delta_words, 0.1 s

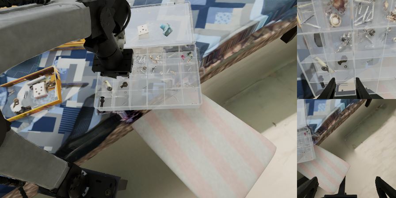R 307 234 165, 9 88 46, 98 1 -21, 93. L -131 482 291, 2 100 7, 100 -1 -7, 34. Camera 559, -9 91 40, 99 10 0

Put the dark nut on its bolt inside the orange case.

R right 0 open 1 L left 8 up 1 near 3 tipaway 1 ccw 2 open 1
